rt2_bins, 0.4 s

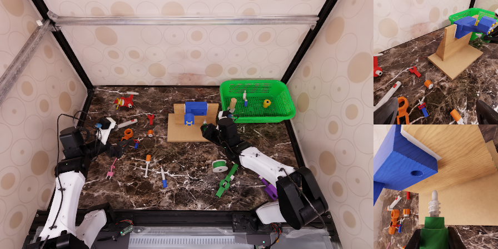R 372 -101 135, 70 46 -55, -6 -73 -68, 27. L 295 246 222, 70 -62 -36, -66 -75 1, 90. Camera -89 -15 912, 53 0 -85, 0 -100 0

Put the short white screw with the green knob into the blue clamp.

0 135 125 122 126 132 127 255 128 128 128 128 128 128 3
